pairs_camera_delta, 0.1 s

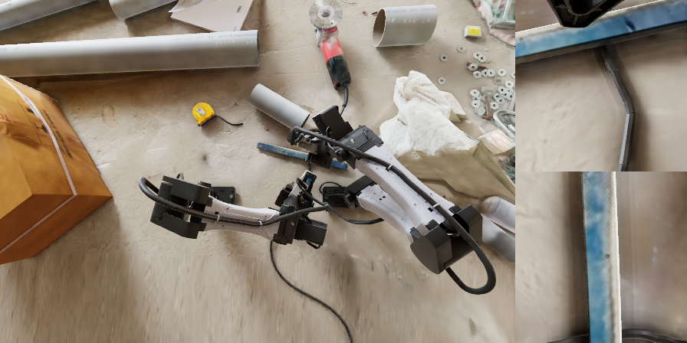R 169 -59 768, -26 4 96, 32 -94 13, 44. L 132 53 768, 34 -50 80, 89 45 -9, 42. Camera 849, -10 -12 -99

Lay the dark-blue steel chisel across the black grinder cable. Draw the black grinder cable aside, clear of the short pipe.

R: position x=+18 y=-36 z=-54 rotation rx=+3.9 ry=-1.0 rz=+5.7 grip=+1 | L: position x=-15 y=-5 z=-45 rotation rx=-1.5 ry=+2.1 rz=-0.2
